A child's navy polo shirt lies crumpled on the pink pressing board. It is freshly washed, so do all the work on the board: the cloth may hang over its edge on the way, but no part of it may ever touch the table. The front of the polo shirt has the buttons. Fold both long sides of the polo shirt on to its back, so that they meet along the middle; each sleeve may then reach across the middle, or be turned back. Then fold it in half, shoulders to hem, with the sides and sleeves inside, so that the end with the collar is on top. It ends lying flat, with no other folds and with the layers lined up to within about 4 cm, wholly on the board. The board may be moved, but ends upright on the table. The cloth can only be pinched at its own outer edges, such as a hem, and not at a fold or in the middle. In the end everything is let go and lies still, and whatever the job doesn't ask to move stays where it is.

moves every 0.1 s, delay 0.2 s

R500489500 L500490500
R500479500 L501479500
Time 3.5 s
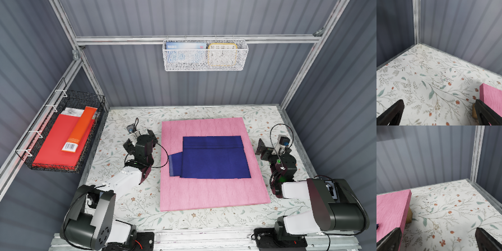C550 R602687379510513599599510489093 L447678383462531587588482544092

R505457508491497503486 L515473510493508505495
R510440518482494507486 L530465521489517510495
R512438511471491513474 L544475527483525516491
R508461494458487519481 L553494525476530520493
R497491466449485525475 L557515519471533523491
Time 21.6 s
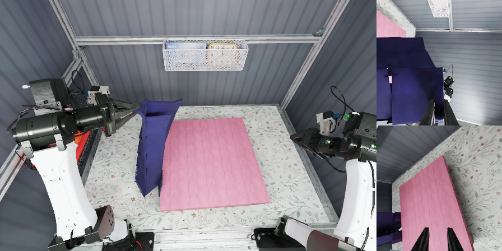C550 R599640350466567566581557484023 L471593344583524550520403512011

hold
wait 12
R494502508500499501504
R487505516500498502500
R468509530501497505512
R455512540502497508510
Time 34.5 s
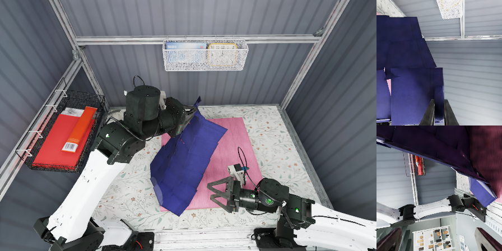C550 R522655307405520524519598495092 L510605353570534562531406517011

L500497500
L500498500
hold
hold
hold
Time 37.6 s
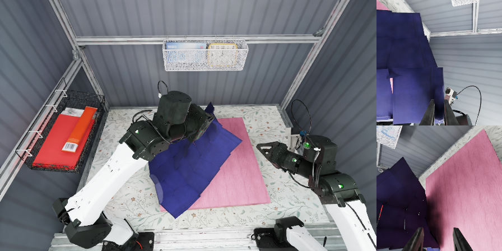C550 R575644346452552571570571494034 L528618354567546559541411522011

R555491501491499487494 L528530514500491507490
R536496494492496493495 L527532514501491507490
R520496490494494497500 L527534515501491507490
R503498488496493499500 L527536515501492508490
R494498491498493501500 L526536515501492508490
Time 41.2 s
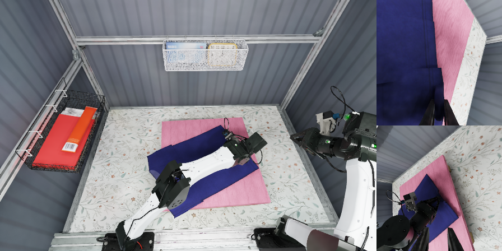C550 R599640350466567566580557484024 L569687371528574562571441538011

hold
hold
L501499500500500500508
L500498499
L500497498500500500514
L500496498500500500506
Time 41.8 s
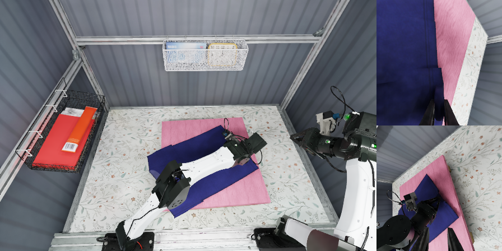C550 R599640350466567566580557484024 L569688371528574561571441538012

L499495497500500500505
L499494496
L499493496
L498492496
L497491495501500500505
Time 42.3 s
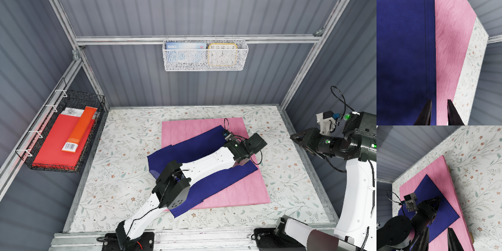C550 R599640350466567566581557484024 L569688370528574561571442538020

L497490496501500499505
L497487496501500499505
L498481496
L486465490502503501500
L474452483502507505500
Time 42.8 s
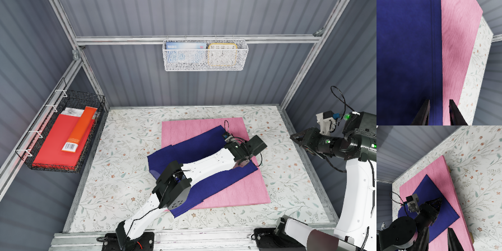C550 R599640350466567566581557484024 L568691369526576560573444539026

L456449494502516514500
L447447508502525520500
L440460520500532525500
L433477529498535529500
L433484525497540529500
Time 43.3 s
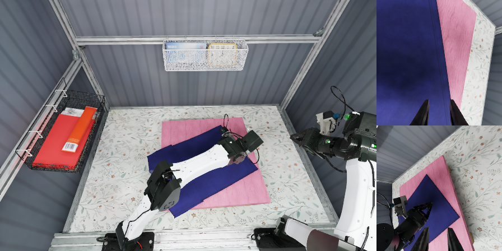C550 R599640350466567566581557484024 L555680369522580556587458525026

L438482516496544527500
L441476507495548522505
L441471504495550519505
L440469501496551515500
L440469499496552512500
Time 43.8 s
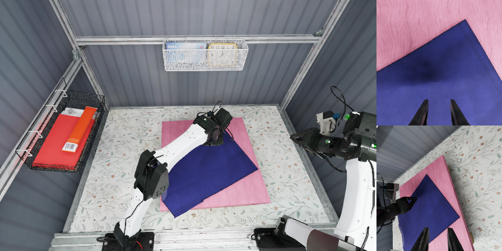C550 R599640350466567566581557484024 L529684380512592538599494485030

L441472493497553508500
L442475489497555506500
L446483485498554502500
L450491482498553500500
L469504482499541497500
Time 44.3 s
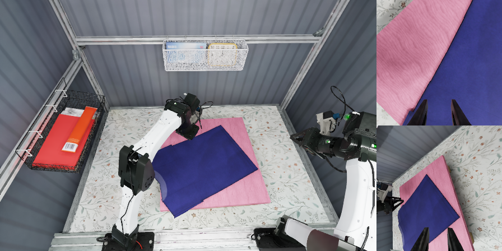C550 R599640350466567566581557484024 L503680383515596523576504435030

L487511485501529495500
L502507490503518494500
L511498497505512492500
L511485503507507491500
L510480503507505492500
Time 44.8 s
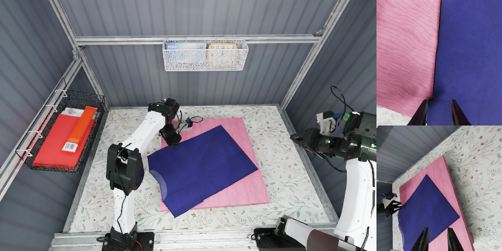C550 R599640350466567566581557484024 L491691377517598509552499414030

L508479500506504493500
L507479499505503493500
L507479498504503493500
L507479497504502493500
L506481498503502494500
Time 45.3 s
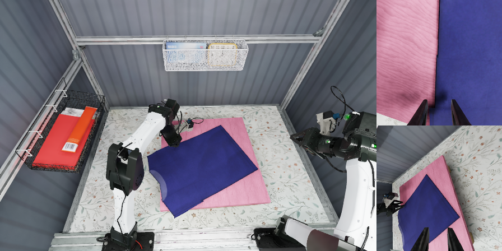C550 R599640350466567566581557484024 L493691378520597511549500413030

L504488499502501496500
L502496500
hold
L500502501
L500502501
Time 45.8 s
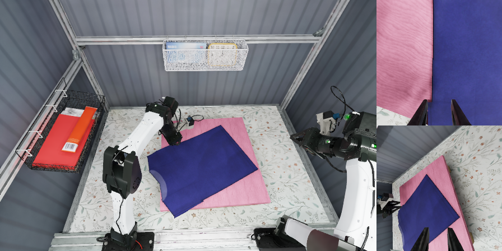C550 R599640350466567566581557484024 L494686377525596514548500412030

L500502501
L499502501
L499502501
L500502501
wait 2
L499502501
L501511504499501501500
L503520506499502501500
L504525507499503501500
L505527507499503501500
L504525504
L504522502
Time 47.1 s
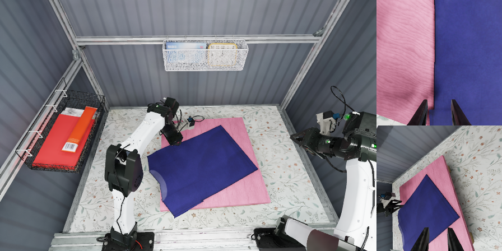C550 R599640350466567566581557484024 L495690380525596514546500411030

L503518500
L503514499
L502512498499502501470
L502511497499502501470
L501512496498501501487
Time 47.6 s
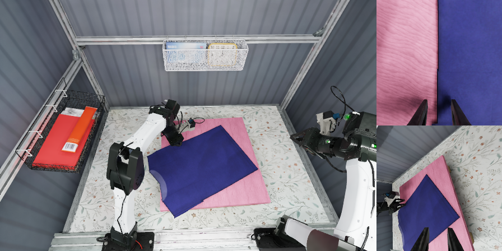C550 R599640350466567566581557484024 L496693381525596514546501411013

L501511496498501501490
L501510496498501501490
L501509496498501501490
L501507496
L499507496
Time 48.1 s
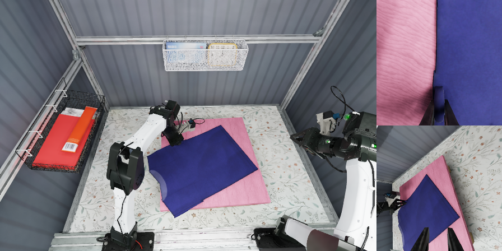C550 R599640350466567566581557484024 L496694381526596515545501411011

L498507495497500502490
L497506496497500502490
L497506496497500502490
L497506496
L497505498
L497505498
L497505498
L497505498
L498504498
L498504498
L498504498
L498504498
L498504498
L498504498
L498497496500499502490
L498489495502499503490
L499471491506499506490
L500454488510499508490
L502437484514499509490
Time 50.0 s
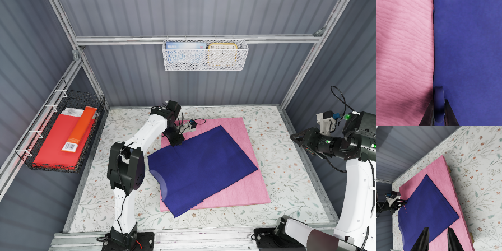C550 R599640350466567566581557484024 L497694381525596515544502410011

L503422486519498508490
L506411485525497506490
L509408482528497504490
L513418473527496503490
L515428469526495502490
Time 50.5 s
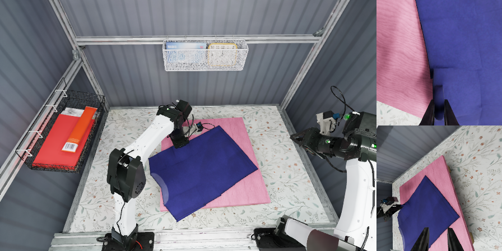C550 R599640350466567566581557484024 L500680371508597525538520410011

L517447465525494502490
L516464462524493501490
L512487468523492499490
L511501480524491496490
L506508499523490492490
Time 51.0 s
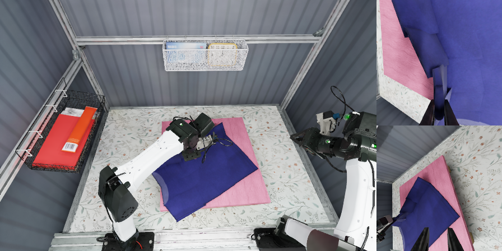C550 R599640350466567566581557484024 L509673352496591542528541413011

L506508513522490489490
L508496520520492486490
L510485521519494485490
L511477516514495485490
L509476511510496486490
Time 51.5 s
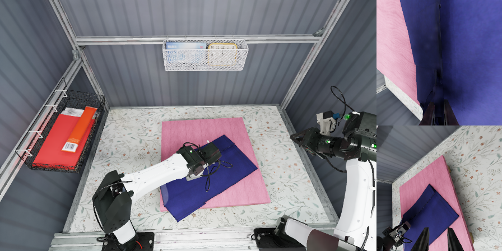C550 R599640350466567566581557484024 L508687349488583554529555422011

L509474509508497487490
L508475508508497488490
L507475507507497488490
L507475507507498488490
L506476506507498489490
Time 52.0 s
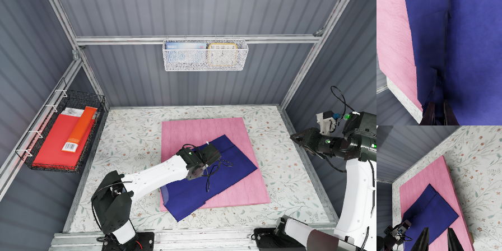C550 R599640350466567566581557484024 L509687351489582557531557424011

L505480505505499491490
L504489503503499495490
L503497502
L502500501
hold
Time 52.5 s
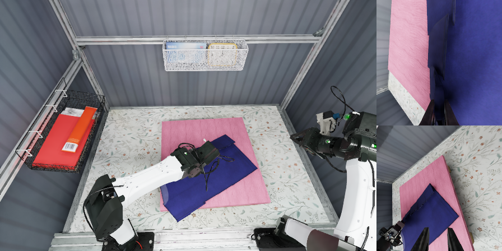C550 R599640350466567566581557484024 L510681352496579561538558428011

hold
hold
hold
hold
hold
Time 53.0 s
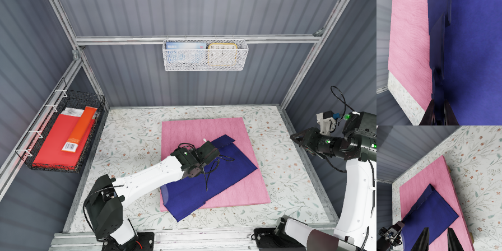C550 R599640350466567566581557484024 L510681352496579561538558428011

hold
hold
L500502500
hold
hold
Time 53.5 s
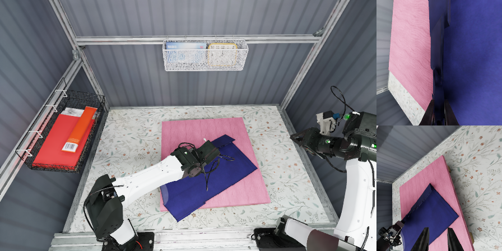C550 R599640350466567566581557484024 L510681352496579561538558428011

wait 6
L500502497
L502502495
L502503493498500499514
L502504492496500498508
L505506487492500496510
L508507482489500495500
L512504475484500492500
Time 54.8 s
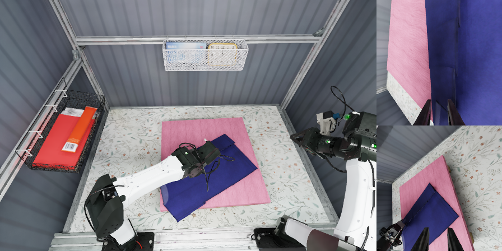C550 R599640350466567566581557484024 L511682351497580560539556427020

L515502468479500490500
L501490470473502488500
L485479474469503486500
L457481487471505485500
L436485495476508485500
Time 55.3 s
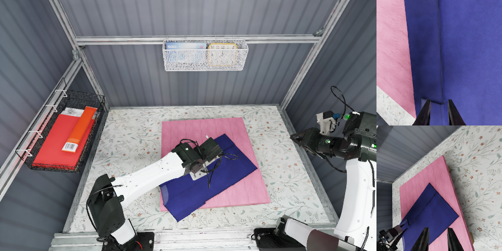C550 R599640350466567566581557484024 L515678344509591540545532416022

L431495492483512483506
L439506487488516481506
L466521482492517484500
L489529484495516488500
L507524488499514491500
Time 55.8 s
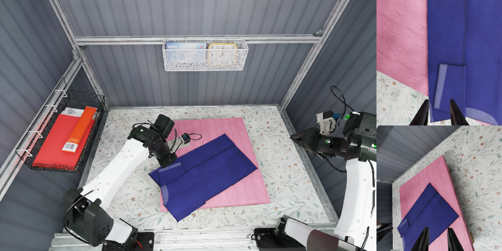C550 R599640350466567566581557484024 L485677348526594521551505414027

L510516494502510492500
L509505498503506493500
L507500498503504495500
L505498497502503495500
L504498496501503496500
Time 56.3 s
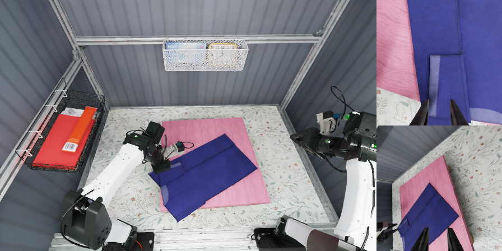C550 R599640350466567566581557484024 L486684345532593515542500409027

L503498494501503496500
L503499494501503497500
L502499495500502497500
L501499497
hold
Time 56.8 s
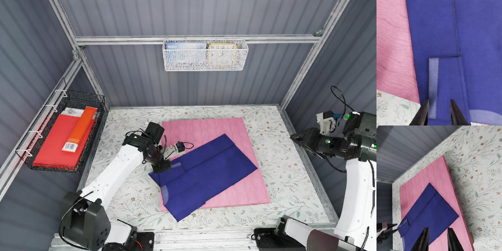C550 R599640350466567566581557484024 L487684344535592516540500408027

hold
hold
hold
hold
L501503503
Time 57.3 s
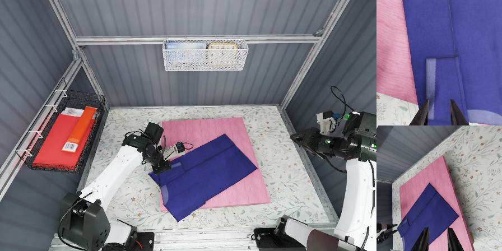C550 R599640350466567566581557484024 L487684344537592515539499408027

L503507506
L505512510
L507517513500500501500
L508521514
L509521514
L507517511
L507514508
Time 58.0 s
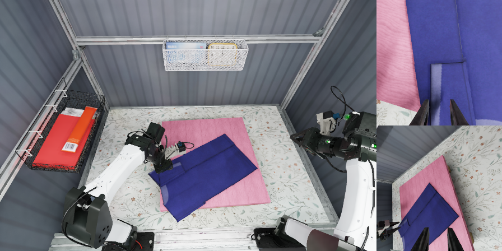C550 R599640350466567566581557484024 L488688348537592516539500408027

L506512504
L505511503
L504510502
L503510501
L503509500498500501473
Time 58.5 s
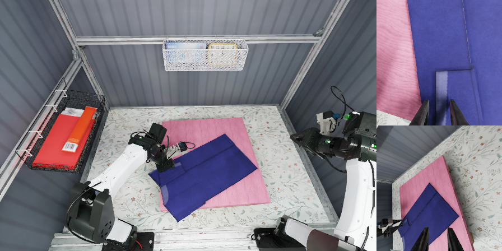C550 R599640350466567566581557484024 L490690350538591517539501408027

L503509500498500502473
L503507500498500502489
L503507500498500501490
L502506500498499501490
L500503501
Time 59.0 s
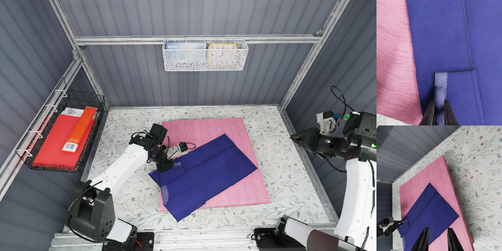C550 R599640350466567566581557484024 L490692350537591516539501408011

L500503501
L500503500
L500503500
L499502500
L499502500
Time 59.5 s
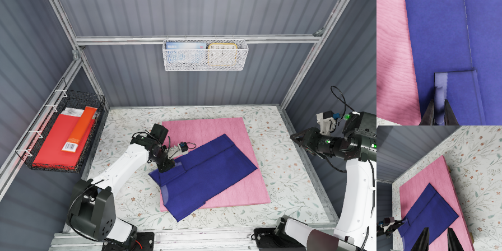C550 R599640350466567566581557484024 L490692350537591516540500408011

L499502500
L499502500
L499502500
L499502499
L499502499
L498502499
L498502499
L498502499
L498502499
L499495498502500504490
L499489496504499506490
L500475493508498511490
L498461491512496515490
L497448490516494516490
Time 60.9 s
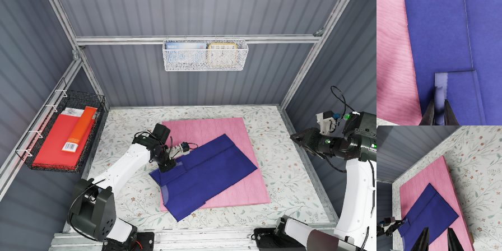C550 R599640350466567566581557484024 L492692350533593518539505408011

L496438492519492515490
L496436490520490513490
L496439488519488512490
L499452479519486509490
L501462474519484508490
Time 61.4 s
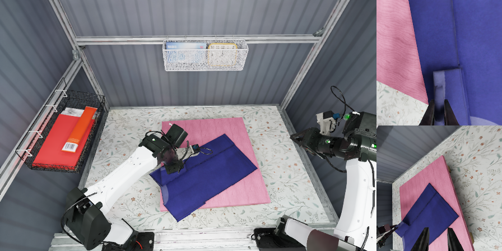C550 R599640350466567566581557484024 L496676345511593535536529411011

L502483471518485504490
L502497475517485501490
L498509483516486499490
L499514490516487497490
L500506498514489494490
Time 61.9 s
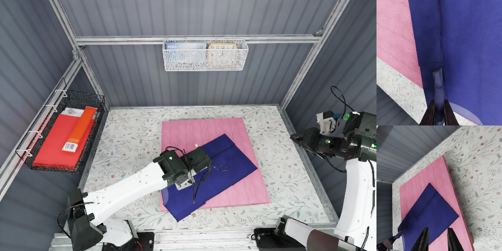C550 R599640350466567566581557484024 L501676331495587550537548420011

L502499502513492492490
L502490506510494491490
L502487506508495492490
L501484506506496492490
L500485505505498493490
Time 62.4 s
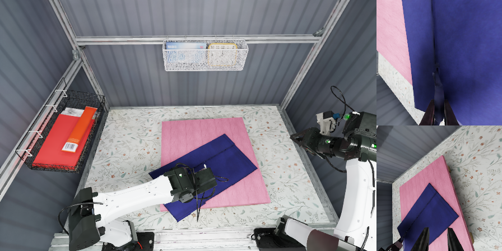C550 R599640350466567566581557484024 L501683330490582557542555428011

L500485504505498494490
L500486503504499494490
L499487503504499495490
L500491502502499496490
L500495502
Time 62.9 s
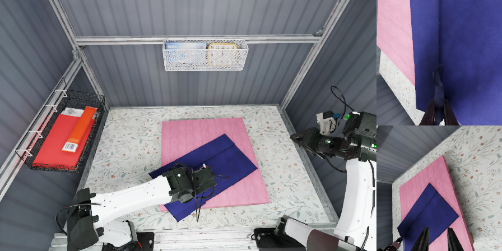C550 R599640350466567566581557484024 L501680330493580560545556430011

hold
hold
hold
hold
hold
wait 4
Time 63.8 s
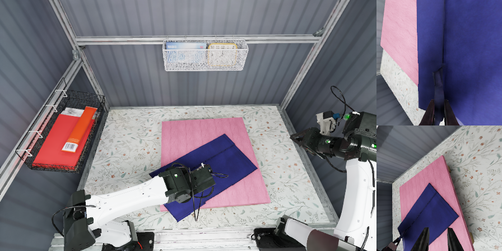C550 R599640350466567566581557484024 L501679331494579561547556431011

hold
L502502497
L503503495
L504504494498500500514
L504505493497500499507
L505506489494501498510
L507507485491501497500
L510507479487501494500
